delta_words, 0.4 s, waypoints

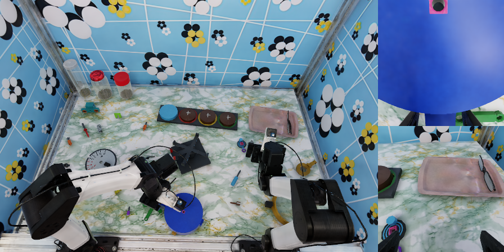R 309 817 465, 19 47 86, 98 -5 -19, 92. L -97 860 251, 15 98 -9, -45 -1 -89, 49. Camera 884, 1 83 56, 100 -1 0

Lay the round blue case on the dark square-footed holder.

L right 0 tipaway 0 close 43
